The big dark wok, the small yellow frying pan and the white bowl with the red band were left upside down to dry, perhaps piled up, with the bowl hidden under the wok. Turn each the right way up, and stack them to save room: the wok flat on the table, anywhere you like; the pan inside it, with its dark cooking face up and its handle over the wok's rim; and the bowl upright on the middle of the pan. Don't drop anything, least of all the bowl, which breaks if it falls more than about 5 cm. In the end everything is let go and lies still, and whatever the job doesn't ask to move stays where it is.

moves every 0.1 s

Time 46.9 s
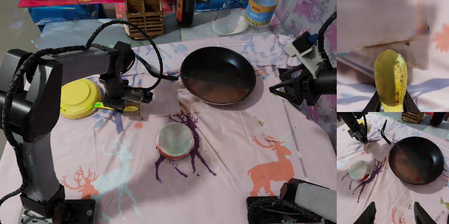C561 R566620339437565542565514575055 L457678353498600500493500400030

R494500505483509509500 L503463501503501499490
R494501505483509508500 L506452502506501498490
R493501504483509508500 L513446503513503496490
R493500505483509508500 L519442504519504493490
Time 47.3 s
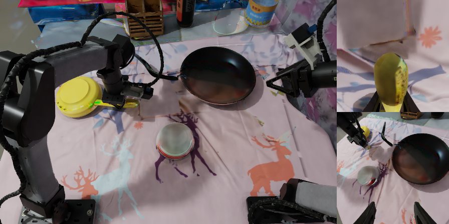C561 R564618341435566538568529567055 L459669353500600503491503400030

R493500505483510508500 L525446506524505491490
R493500505483510508500 L527454505526505489490
R493500505483509508500 L528461508527505488490
R493500506483509508500 L530461512529504487490
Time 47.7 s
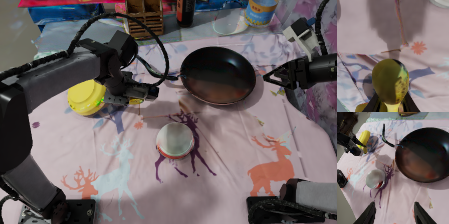C561 R562617343433566534571543556055 L466658349508598520486521403030

R493500506483509508500 L532458517531504485490
R492500505483509509500 L534454520533504483490
R492499505483509509500 L534451522535504483490
R491498505483509509500 L535449524536504482490
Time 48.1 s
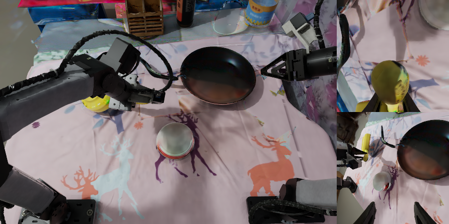C561 R560616345432567531572555542055 L474653347520591537484540410030

R490497505484508510500 L536446525537504481490
R489497505484508510500 L536442527539504481490
R489497505484508510500 L537438527540504480490
R488497506483508510500 L538433527541503479490
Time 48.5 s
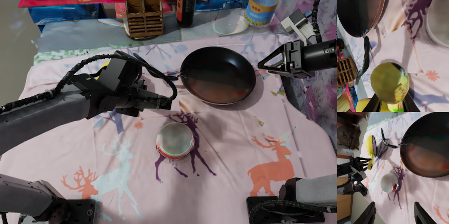C561 R558614347430566528571564528055 L482649347532579552484558420030

R491498504487506508500 L529436528535501482490
R491498504487506508500 L529431527537500481490
R493500502491504506500 L521434527532498484490
R491499504489504507500 L523430525535499482490
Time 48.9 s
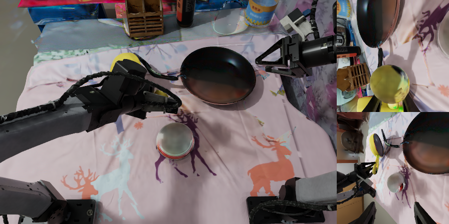C561 R556613348428565525569570517055 L488646347540569561486570430030

R493500503492503505500 L519432524532499484490
R492499504490504506500 L526426522535499480490
R493500503492503505500 L521429521532499482490
R494501503494502504500 L516431521529498483490
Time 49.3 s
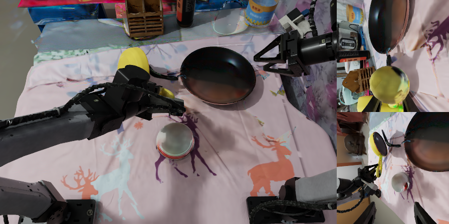C561 R555612348427564524567573509055 L493644347545560566489577438030

R493500503492503506500 L520425520532499481490
R493501503493502505500 L517429519530498482490
R491500504490503506500 L526424516533499478490
R492500504492502505500 L522427515530499480490
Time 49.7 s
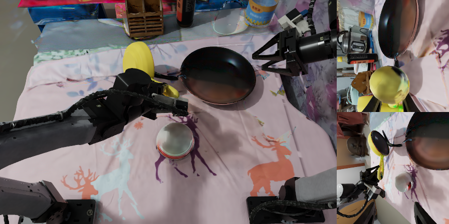C561 R554611349426563522565576503055 L497640348550550571494583445030

R491499504490504506500 L529424514533499476490
R493500503492503505500 L521429515530498479490
R491499504490504506500 L528429512530499475490
R493500503492503505500 L522430510527500477490
